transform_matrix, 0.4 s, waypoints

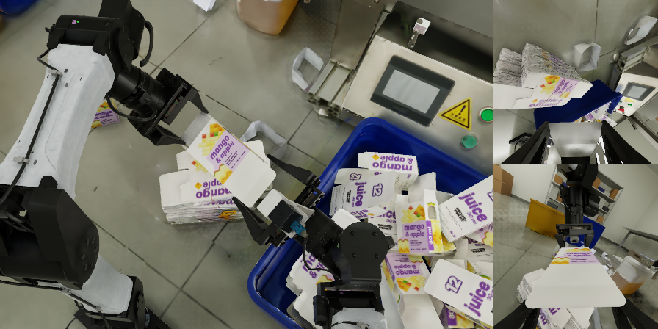R 276 143 243, 8 99 7, 90 -10 42, 81. L 304 306 217, 38 -39 -84, 89 -8 44, 63. Camera 59 -5 802, 37 28 -89, 61 -79 0
right matrix: -0.420 0.904 0.077 0.276 -0.031 -0.099 0.995 0.143 0.907 0.416 0.069 0.243; gripper: 0.081
left matrix: 0.241 0.895 0.377 0.304 0.917 -0.082 -0.391 0.306 -0.319 0.439 -0.840 0.217; gripper: 0.063

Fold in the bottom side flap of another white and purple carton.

right matrix: -0.419 0.905 0.077 0.276 -0.035 -0.101 0.994 0.144 0.907 0.414 0.074 0.245; gripper: 0.082
left matrix: 0.246 0.896 0.371 0.304 0.915 -0.088 -0.395 0.305 -0.321 0.436 -0.841 0.217; gripper: 0.061
